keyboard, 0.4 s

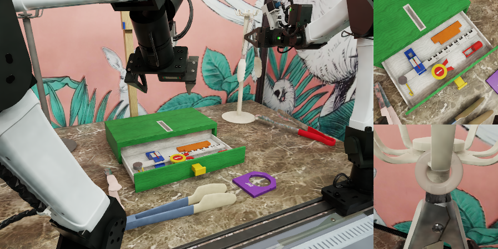R 237 85 1038, -67 3 74, 74 1 67, 50. L -42 152 571, 10 79 60, 99 -2 -14, 93. Camera 410, 0 38 92, 100 0 0

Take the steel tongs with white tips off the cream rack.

R> d1 r3 s4 k3 l3 x42
